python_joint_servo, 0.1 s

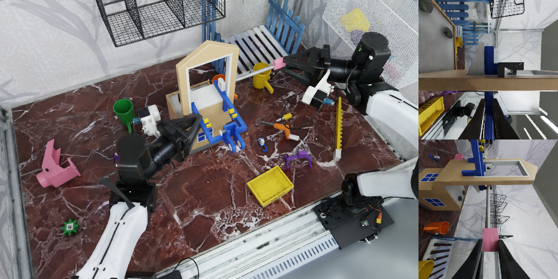R joints -13 67 40 25 -71 -92, 321 -218 302, 54 84 0, -1 1 100, 26. L joints -26 68 33 35 40 -90, 273 46 272, 40 -92 0, 0 0 100, 13. Camera -105 181 857, 47 -21 -86, -40 -92 0
right.servo_j([-0.231, 1.171, 0.700, 0.443, -1.236, -1.609])
right.gripper.move(0.026)
left.servo_j([-0.451, 1.184, 0.576, 0.611, 0.704, -1.575])
left.gripper.move(0.013)

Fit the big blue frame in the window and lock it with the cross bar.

right.servo_j([-0.194, 1.162, 0.669, 0.481, -1.181, -1.576])
right.gripper.move(0.000)
left.gripper.move(0.000)
